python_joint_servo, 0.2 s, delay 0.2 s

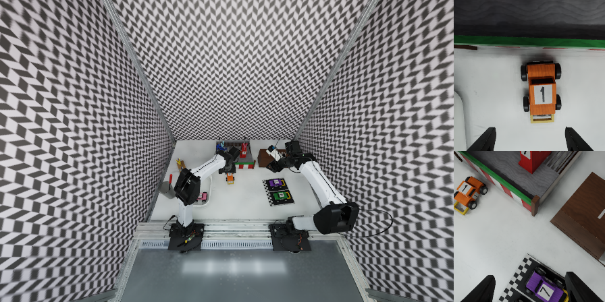R joints 5 80 75 -55 -19 -29, 333 -214 217, 43 37 -82, 65 -76 -1, 63. L joints -39 111 93 -60 -10 -40, 343 66 116, 26 -2 -97, 4 -100 3, 64. Camera -112 59 896, 63 1 -77, 0 -100 -1
right.servo_j([0.091, 1.393, 1.307, -0.958, -0.335, -0.513])
right.gripper.move(0.063)
left.servo_j([-0.679, 1.934, 1.629, -1.046, -0.168, -0.707])
left.gripper.move(0.064)

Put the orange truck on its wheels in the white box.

right.gripper.move(0.064)
left.servo_j([-0.672, 2.072, 1.821, -1.170, -0.147, -0.736])
